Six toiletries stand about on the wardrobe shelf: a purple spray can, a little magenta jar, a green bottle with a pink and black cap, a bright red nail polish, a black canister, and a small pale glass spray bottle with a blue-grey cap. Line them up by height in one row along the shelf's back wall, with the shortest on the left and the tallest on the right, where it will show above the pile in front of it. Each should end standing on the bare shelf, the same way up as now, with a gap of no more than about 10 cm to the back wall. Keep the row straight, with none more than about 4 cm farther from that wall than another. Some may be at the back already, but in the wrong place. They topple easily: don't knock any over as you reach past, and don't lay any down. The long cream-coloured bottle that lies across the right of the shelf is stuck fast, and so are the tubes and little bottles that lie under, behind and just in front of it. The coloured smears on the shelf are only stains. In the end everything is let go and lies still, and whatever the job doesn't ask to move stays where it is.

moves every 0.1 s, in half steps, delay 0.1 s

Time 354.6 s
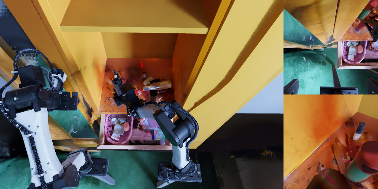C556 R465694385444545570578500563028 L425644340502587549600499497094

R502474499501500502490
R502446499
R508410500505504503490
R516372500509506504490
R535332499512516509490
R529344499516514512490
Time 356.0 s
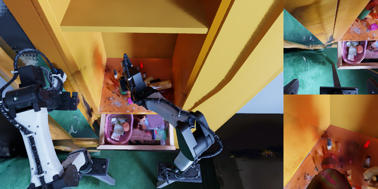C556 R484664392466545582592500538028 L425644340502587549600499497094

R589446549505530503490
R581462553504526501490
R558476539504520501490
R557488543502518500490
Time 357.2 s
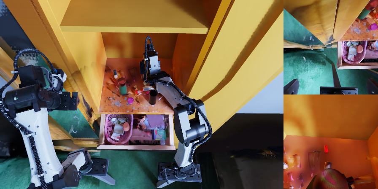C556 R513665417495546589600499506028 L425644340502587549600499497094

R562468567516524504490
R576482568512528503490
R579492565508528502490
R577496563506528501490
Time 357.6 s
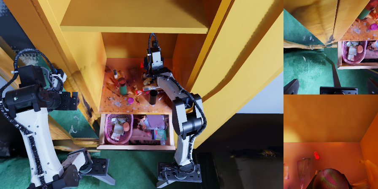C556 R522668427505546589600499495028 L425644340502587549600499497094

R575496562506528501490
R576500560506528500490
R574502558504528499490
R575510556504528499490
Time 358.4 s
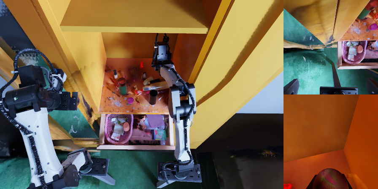C556 R540677448526544586596501471028 L425644340502587549600499497094

R571526545502526499490
R556542539502522499490
R545552536502516499490
R533552531502512499490
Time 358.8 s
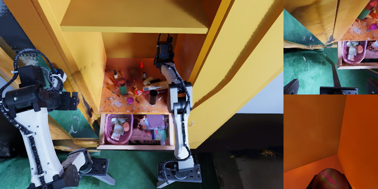C556 R547687455534545583592500462028 L425644340502587549600499497094

R525524523506510500490
R520508517508508500490
R519502515506506500490
R519510515506506500490
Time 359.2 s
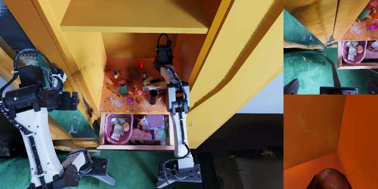C556 R548694457535546582592500460028 L425644340502587549600499497094

R516518508502504499490
R516526500496504499490
R502516499496500499490
R486506497498496501490
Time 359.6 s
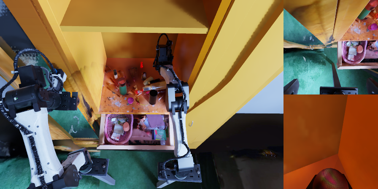C556 R548693459536544583592501460028 L425644340502587549600499497094

R488508497
R495508497
R497508497
R497508497
R497508497
R497508497
R497508497
R497508497
R497508497
R497508497
R497508497
R497508497
R497508497
R497508497
R497508497
R497508497
R497508497
R499508498
R499508498
R499500498498498500524
R498492501500498500524
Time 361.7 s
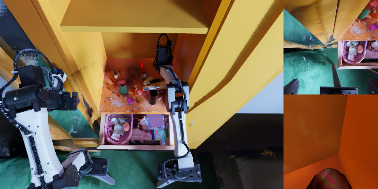C556 R548694459535544583592501461035 L425644340502587549600499497094

R500492500500500500517
R500488500
R502458499504500499500
R501426494506500500500
R503396486507504498500
R506366477505506495500
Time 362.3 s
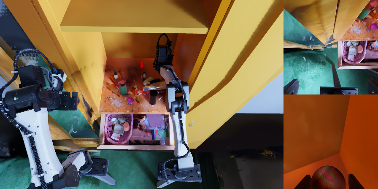C556 R547694459534545583592501461052 L425644340502587549600499497094

R490352456507500498500
R491358463511500499500
R476372447508492502500
R480414458504494501500
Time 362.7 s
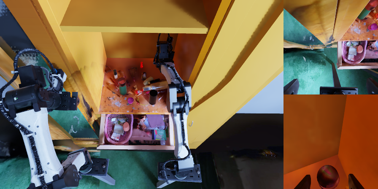C556 R546680454533543584593503462052 L425644340502587549600499497094

R474458440496488499513
R468474430497484497513
R462472420497480495506
R453446426507476498512
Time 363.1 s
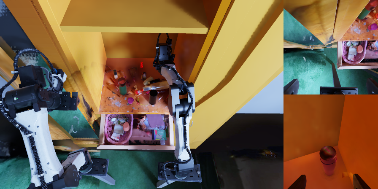C556 R542685443528551581595500468064 L425644340502587549600499497094

R447428433513474499512
R448426435515474500507
R443430440513470499507
R437436441511468499507
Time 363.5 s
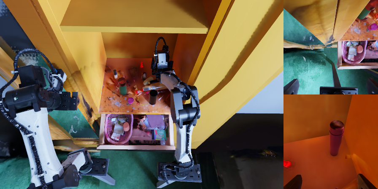C556 R535684431517552583598501479079 L425644340502587549600499497094

R436440445509468498500
R429442445507466498500
R427444445505464495500
R429448445505466495500
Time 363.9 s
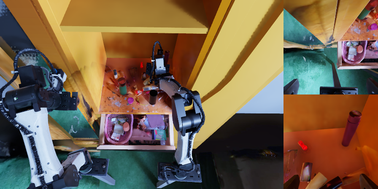C556 R524682421504554584600501494082 L425644340502587549600499497094

R428452443505464495500
R426454440505464497500
R430456441505466497500
R430456441505466497500
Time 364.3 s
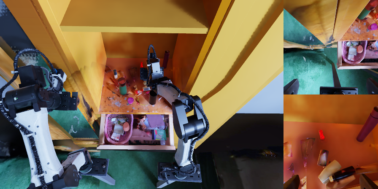C556 R513681413490555583599502510082 L425644340502587549600499497094

R429458439505466497500
R433464438505466495500
R432466435503466495500
R432468433503466495500
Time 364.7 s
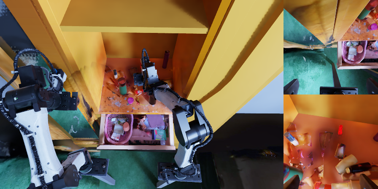C556 R502680404477556580597502526082 L425644340502587549600499497094

R434466436503466497500
R434474436503466495500
R438480443501468494500
R445486449501472494500
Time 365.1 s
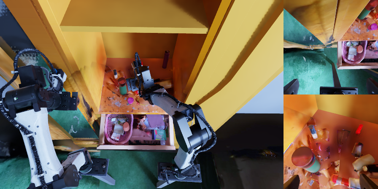C556 R492679397467556576592502539082 L425644340502587549600499497094

R453484455501476494500
R473484467503482495500
R482488481503488495500
R487492493503490497500
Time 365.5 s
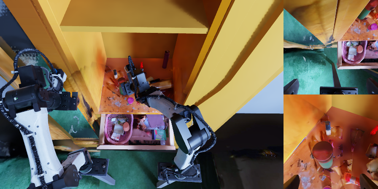C556 R484681391459557572588502548082 L425644340502587549600499497094

R486492499505492497500
R485496502505492497500
R483500504505492497500
R482504508505492497500
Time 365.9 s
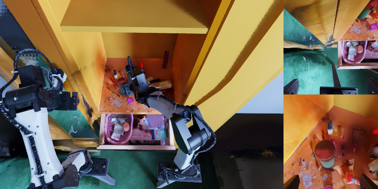C556 R484681391458557571587503549082 L425644340502587549600499497094

R481508510505492495500
R481508510505492495500
R483500508505494497500
R485492509507494498500
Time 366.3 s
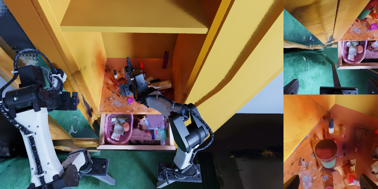C556 R482684392458558570587502550082 L425644340502587549600499497094

R488488507507494498500
R488488507507494498500
R488488507507494498500
R488488507507494498500
R488488507507496498500
R488488507505496497500
R488490507505496497500
R490490508505496497500
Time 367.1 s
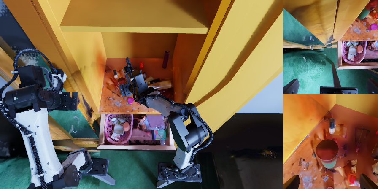C556 R482684392458557570586502551082 L425644340502587549600499497094

R492488508507496498500
R492488508507496498500
R490486508507496498500
R492488508505496497500
R492488508505496497500
R492488508505496497500
R492488508505496497500
R492488508505496497500
R492486506505496497500
R493488504
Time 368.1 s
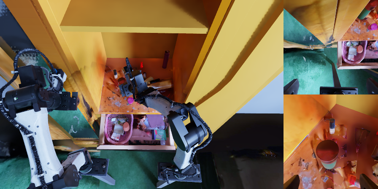C556 R482683392457557570586501551082 L425644340502587549600499497094

R496492501
R496496499
hold
hold
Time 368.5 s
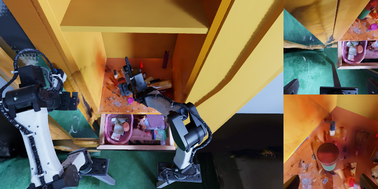C556 R481682393457556570585500552082 L425644340502587549600499497094

R490492514503500503500
R481486526507500504500
R473508543507500504500
R466530551505500503500
R476528539
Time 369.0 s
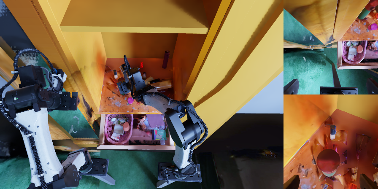C556 R478684398457555571585500552082 L425644340502587549600499497094

R477530535
R477518533507500504500
R474514539509500504500
R480512530507500504500
